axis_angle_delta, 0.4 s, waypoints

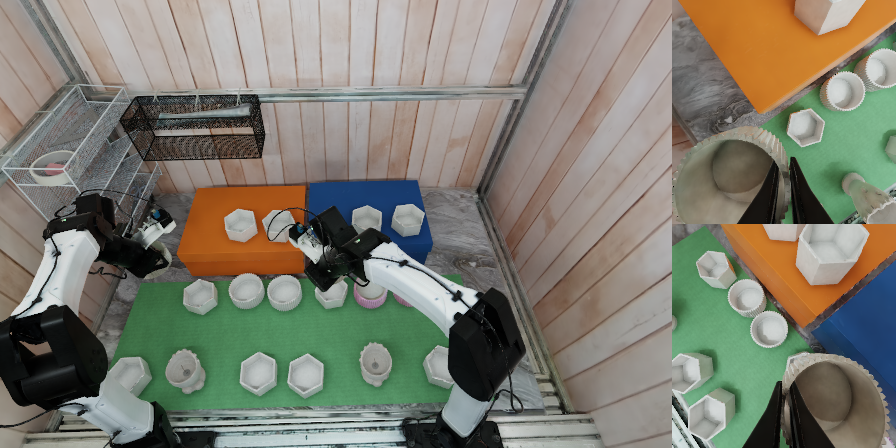R 330 -18 172, 35 42 -84, 77 -64 -1, 10. L 368 355 173, 35 -26 -90, -58 -82 1, 9. Camera -120 -64 885, 64 -1 -77, -3 -100 -1

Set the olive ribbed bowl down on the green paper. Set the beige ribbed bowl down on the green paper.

right position: -4.9 -0.3 -3.0; rotation: 0.60 -0.76 0.25 1.9; gripper: 0.4
left position: -3.2 1.3 -1.2; rotation: -0.36 -0.24 -0.90 2.5; gripper: 0.3
